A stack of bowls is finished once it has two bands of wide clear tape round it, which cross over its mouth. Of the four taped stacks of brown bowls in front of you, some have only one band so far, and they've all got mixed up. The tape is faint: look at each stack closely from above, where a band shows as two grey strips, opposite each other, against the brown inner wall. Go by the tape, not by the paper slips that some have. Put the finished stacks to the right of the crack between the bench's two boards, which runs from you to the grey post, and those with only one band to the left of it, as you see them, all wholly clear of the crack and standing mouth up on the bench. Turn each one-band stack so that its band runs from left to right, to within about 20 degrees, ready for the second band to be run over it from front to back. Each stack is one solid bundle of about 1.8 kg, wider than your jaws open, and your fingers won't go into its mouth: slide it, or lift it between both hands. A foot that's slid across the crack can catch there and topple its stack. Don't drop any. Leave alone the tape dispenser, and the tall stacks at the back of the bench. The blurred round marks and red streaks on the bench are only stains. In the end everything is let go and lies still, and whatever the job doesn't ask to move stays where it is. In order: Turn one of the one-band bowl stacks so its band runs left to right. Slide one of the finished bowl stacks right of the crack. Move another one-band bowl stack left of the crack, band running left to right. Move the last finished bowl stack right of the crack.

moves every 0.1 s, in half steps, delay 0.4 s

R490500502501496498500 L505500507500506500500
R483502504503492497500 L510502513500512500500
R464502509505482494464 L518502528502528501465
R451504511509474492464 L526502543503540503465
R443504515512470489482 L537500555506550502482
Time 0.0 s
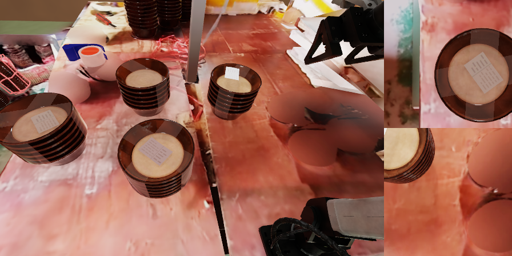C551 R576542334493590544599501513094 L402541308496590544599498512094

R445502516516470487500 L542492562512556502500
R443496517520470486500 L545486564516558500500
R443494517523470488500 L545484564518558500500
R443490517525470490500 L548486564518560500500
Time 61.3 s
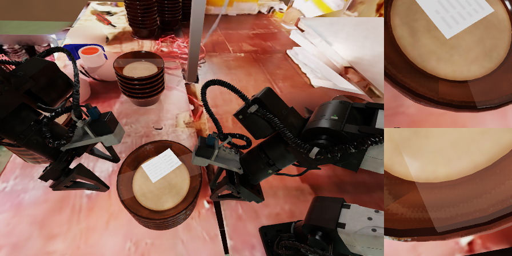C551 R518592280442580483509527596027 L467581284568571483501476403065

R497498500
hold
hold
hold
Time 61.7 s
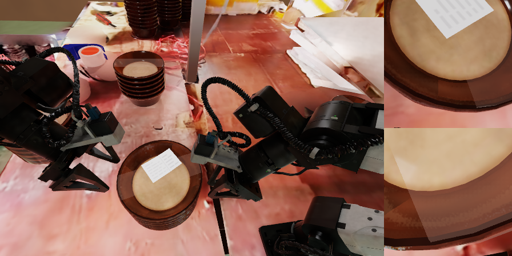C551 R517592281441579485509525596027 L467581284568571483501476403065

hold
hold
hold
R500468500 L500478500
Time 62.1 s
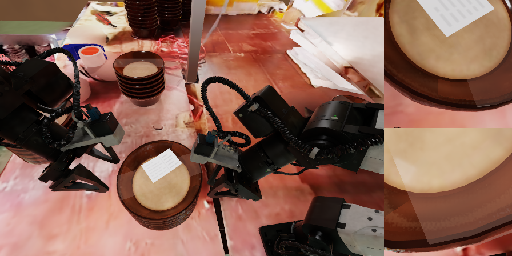C551 R517592282441579485509525596027 L467581284568572483501476403065

R500436500 L500456500
R500394500500500500534 L502426501501500498468
R504370495498500499534 L502400507504500498468
R494378498497496497517 L484398510506496500484
R483394501494494495500 L464406509503490503500
R464444511492490491500 L440436512503482505500
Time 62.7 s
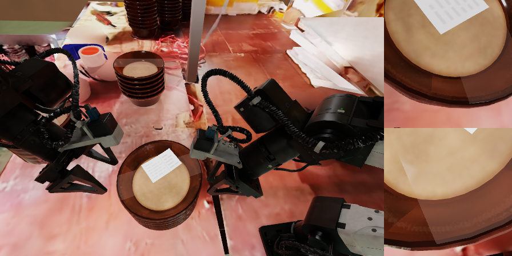C551 R515584283439578487509523597043 L467578283567572482502475403049

R449478517492486491500 L429458513508480506500
R442498522494484495500 L425474515509480508500
R434496528500484500500 L425480517513482509500
R426488531503482505500 L425480523516482509500
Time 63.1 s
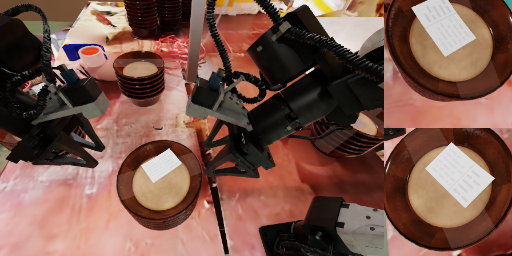C551 R509563287436576489507520598060 L462564287568573490509478403033

R416482534507482511500 L425482523518484510500
R411484537507482514500 L425482526519484511500
R409486538508482515500 L425484526521486513500
R408488540505482515500 L424486527521486513500
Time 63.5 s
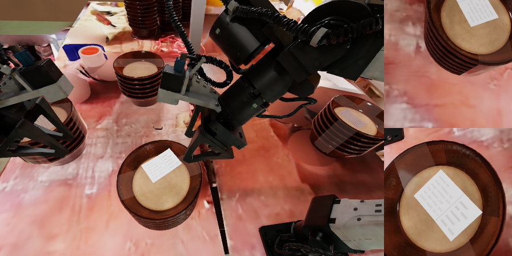C551 R502564292440579484504522597060 L451563289566575501524479405033

R407488539507482516500 L424488527520488514500
R407490539505482515500 L423488529518490516500
R408494534505482515500 L423490529515492516500
R406496536505482515500 L422496530511494515500
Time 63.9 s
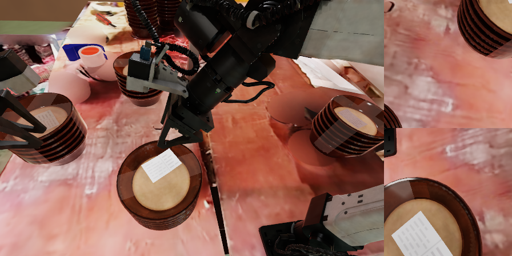C551 R489564298439578483498519598060 L438563293561578514539486409033

R409502536505482515500 L420504532505496512500
R409504536505482512500 L419506531505498512500
R411506534505482512500 L419506531504500511500
R409508533505482512500 L419506531504502511500
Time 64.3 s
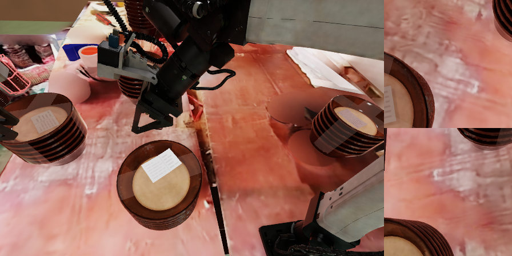C551 R475564307437575482491515598060 L425562297553580527550496414033

R413514531504482511500 L419508531502504513500
R414518530504484511500 L420512529501506511500
R424522525501484508500 L425512526501508511500
R436524516499484507500 L435512524501508508500
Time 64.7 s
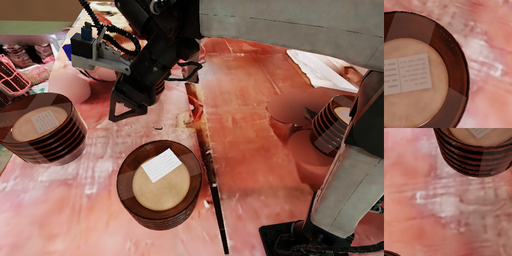C551 R463565314434573482486511598060 L413564300549582530555497417033

R448522511499486504500 L446510520502508507500
R467522501496488502500 L461506514502508507500
R474522496494488498500 L466506513502508507500
R478524492494488498500 L467504514502508504500
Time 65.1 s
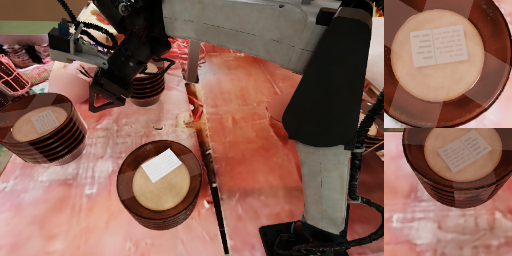C551 R449567321431570483481506598060 L402566304545584530557499418033

R478526492494488498500 L466506516502506504500
R483532489491490495500 L470506514500506503500
R485532490493490496500 L475504510500506503500
R485530490493490496500 L476502513502506504500
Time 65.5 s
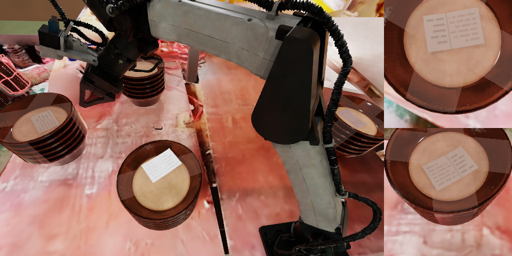C551 R443567325429568483479502598060 L396568305543585529556500417033

R485530490493490496500 L474504512502506504500
R485528490493490496500 L477504512500506503500
R493528486491492495500 L481504510500506503500
R499528483491492495500 L485502508
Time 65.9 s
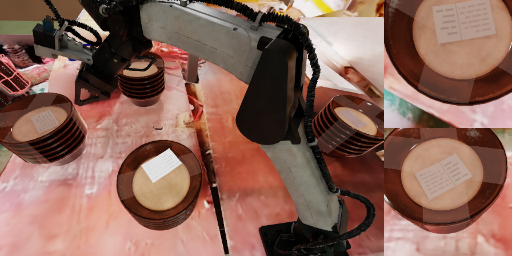C551 R440568326429568483477501597060 L393569306543586529555501417033

R500528482491492495500 L488502508
R500526482491492495500 L488500508
R500526482491492495500 L488500508
R499524486491494495500 L490502505
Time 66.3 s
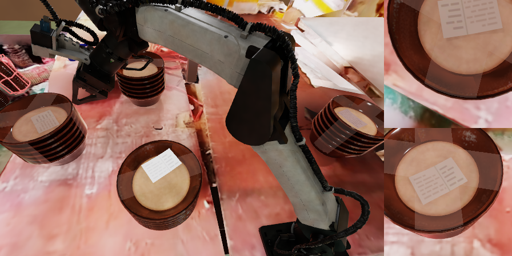C551 R438568327428568483477500597060 L391569307542586529555501416033

R498518490494496498500
R500506494
R501496498
R500496500
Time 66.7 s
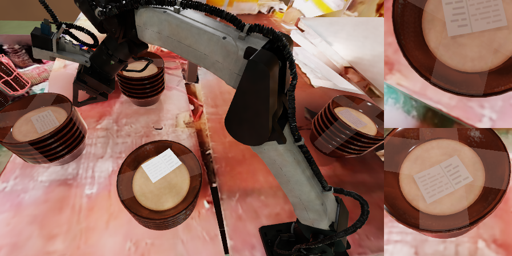C551 R438570326430568480475503597060 L390569308542586529554502416033

hold
hold
hold
hold
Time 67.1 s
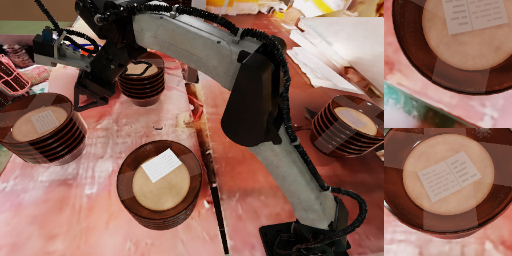C551 R438572325431568477473505596060 L390569308542586528553502415033

hold
R502496501
R500494503
R500490503
R497482503
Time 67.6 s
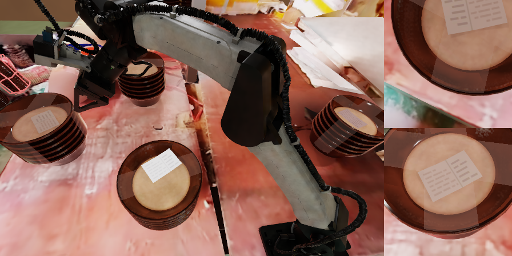C551 R438573325431568477473506596060 L390569308542586528553502415033

R497484503
R496492505 L501518498498502496500
R496502505505500504500 L501536498494504492500
R496520505506498502500 L504566498489510485500
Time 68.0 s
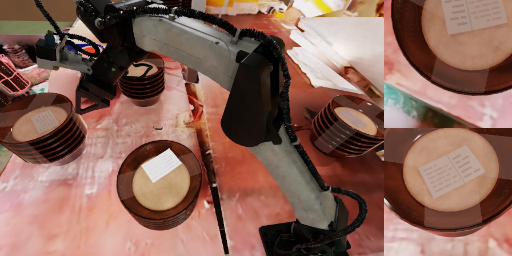C551 R438574325432569476473507596060 L390569308542586528553502415033

R496528505509498502500 L505588497486514483500
R493518505509498505500 L510586495487514484500
R489512504512498508500 L511586499492516485500
R485508503513498509500 L513586503495518485500
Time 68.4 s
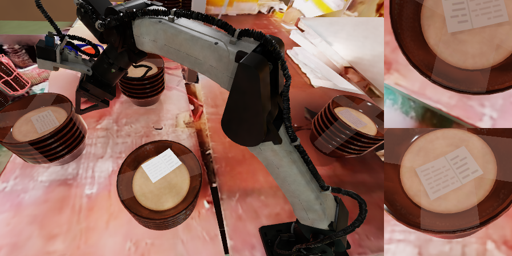C551 R438577325432569476473507596060 L389572308545586525552498414033

R485502503515498507500 L513574503495516488500
R482496503513498506500 L519560506496516489500
R480494504512498505500 L523542507501516493500
R480494502509498502500 L528528508501516496500
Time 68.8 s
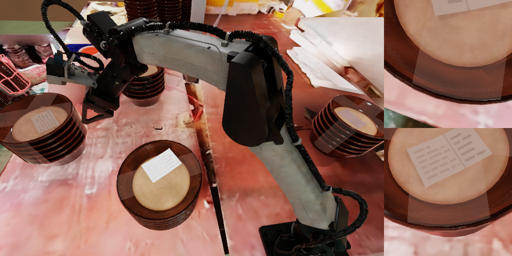C551 R438583325432570476472507596060 L390584307554583515546486412033

R477496502507498501500 L535522509501516496500
R476500501507498501500 L542512509502512491500
R480524496503498497500 L548504509503506487500
R484544494498498493500 L555496510504502480500
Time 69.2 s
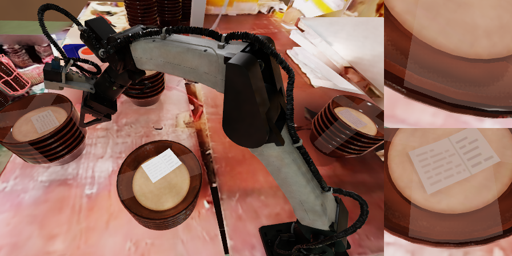C551 R436584323431568476470503595060 L390591308558581510541481411033

R481546494498498493500 L563490512505500475500
R486540498498500496500 L566486515505500473500
R487536500500500500500 L574484518503500471500
R505534507501504498500 L590484527505502470500
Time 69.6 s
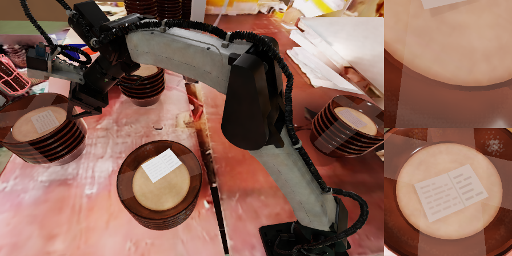C551 R432577323427565478468497595060 L394592309560580507536481409033

R521534513503508500500 L605484534505504470500
R547534519503512497500 L629484546506508468500
R566534522502516494500 L647482552504508467500
R548532515501514493500 L628480544503502466500
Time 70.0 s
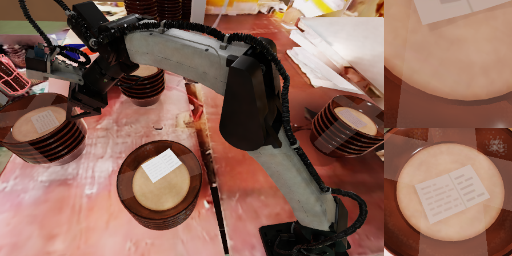C551 R432577323427564477468497595060 L395592310561579507535481408033

R551530512499514492500 L632478539504502464500
R555532510499514492500 L635476536504502461500
R563532509499514492500 L642476537504504461500
R576532510496514489500 L654474539504506461500
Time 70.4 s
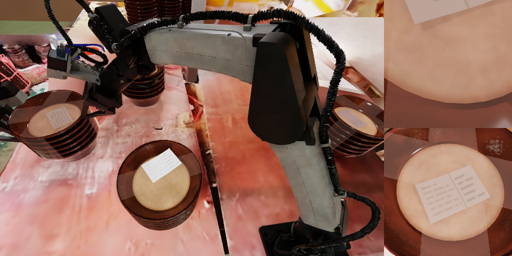C551 R441577325425564482473495596060 L404593314561580503528482406033

R579532509496514489500 L655474537504506461500
R574536505496512489500 L649474532504506461500
R577534502496512489500 L650474528502506460500
R579534499495510488500 L652474525501508462500
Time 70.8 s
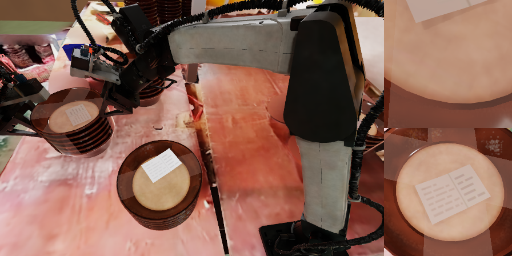C551 R451577328425565488479494597060 L413593319561579499523482404033

R578536498495510488500 L649474522501508462500
R581534498495508488500 L653474520501508462500
R585534496495508488500 L656472520501510462500
R580536495495506488500 L650472518501510462500
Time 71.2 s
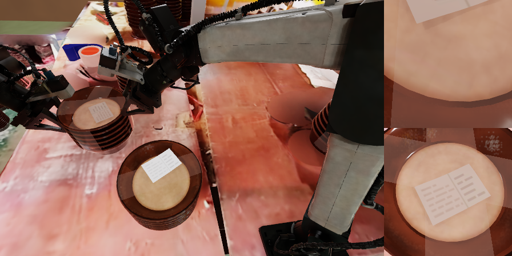C551 R464577329425566493486495599060 L426593323563578497517482403033

R585536493495506488500 L655470516501510462500
R587538493493506486500 L659470514501510462500
R584538490493504486500 L654468513501512462500
R586534489493502486500 L658468511501512462500
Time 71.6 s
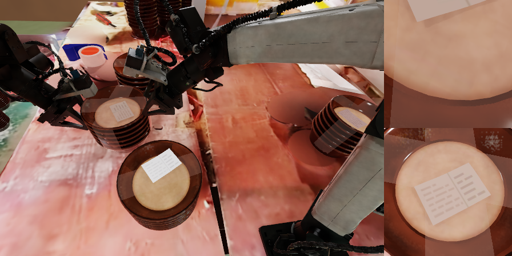C551 R477577330426567497491495599060 L439593326564577494512482402033

R587530490493502489500 L661466508501514462500
R581530488493502489500 L656466504501512462500
R580524484494500492500 L662466501501514462500
R577518484494498495500 L663466497502516460500
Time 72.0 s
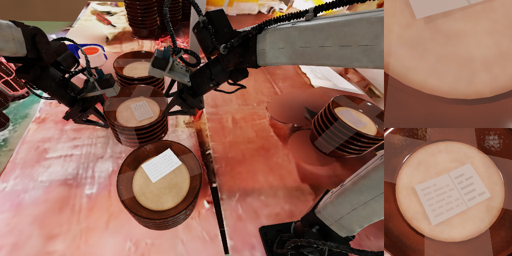C551 R491576331426568501496494600060 L453594329565576491507482402033

R573514486495496496500 L661466496501516462500
R571510484494496498500 L664464492501516462500
R547512485494494498500 L638464489501516462500
R548508483494494500500 L642462484501516462500
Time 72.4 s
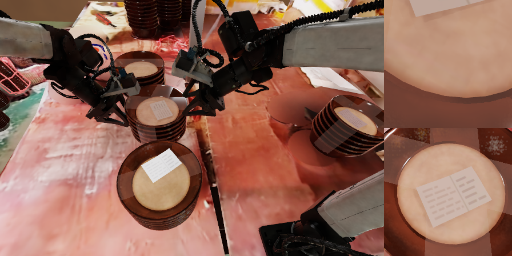C551 R502576331427568504498492600060 L465594331566575490505482402033

R551508486496494502500 L643462483501518462500
R569510487494498500500 L660462481501520462500
R551510486493498499500 L643462483503520463500
R555514484491498498500 L649460480504520464500
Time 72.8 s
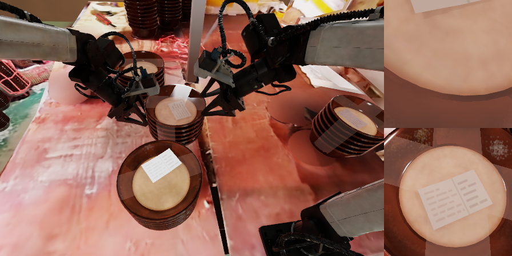C551 R513576332427568505499492600060 L476594332567574489503482402033

R557516483490498497500 L639462479504520464500
R573524486485504493500 L631464485506518468500
R500500500500500500500 L500500500500500500500
R500500500500500500500 L500500500
